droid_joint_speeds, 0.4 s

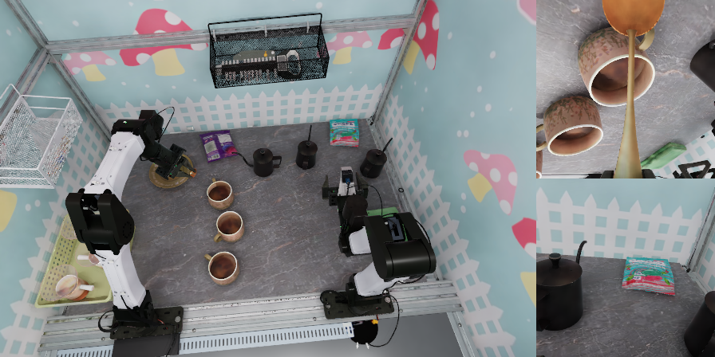R joints 1 88 11 72 8 -8, 363 -318 141, 99 -11 -10, -9 -99 15, 94. L joints -8 117 112 -79 30 -57, 399 169 182, 3 -51 -86, 74 -57 36, 16. Camera -137 -48 933, 55 -3 -84, -8 -100 -2

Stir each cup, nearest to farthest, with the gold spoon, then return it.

[0.00, 0.00, 0.00, 0.00, 0.00, 0.00, 0.00, 0.09, -0.16, -0.40, 0.40, -0.30, 0.66, 1.00]
